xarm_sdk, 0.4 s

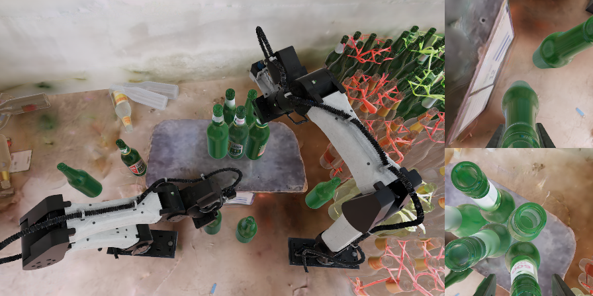R 344 -64 257, 40 28 -87, 56 -83 -1, 52. L 104 70 42, 18 -37 -91, -90 -44 0, 29. Camera -99 26 871, 45 2 -89, 6 -100 0
right.set_servo_cartesian([343.9, -64.5, 256.8, -179.4, -29.0, 33.5])
right.set_gripper_position(469)
left.set_servo_cartesian([103.8, 69.5, 42.0, 179.9, -24.1, -63.6])
left.set_gripper_position(259)

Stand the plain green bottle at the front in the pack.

right.set_servo_cartesian([337.6, -73.4, 285.7, -179.9, -37.0, 32.0])
right.set_gripper_position(472)
left.set_servo_cartesian([106.5, 67.6, 159.7, 180.3, -26.7, -63.3])
left.set_gripper_position(0)
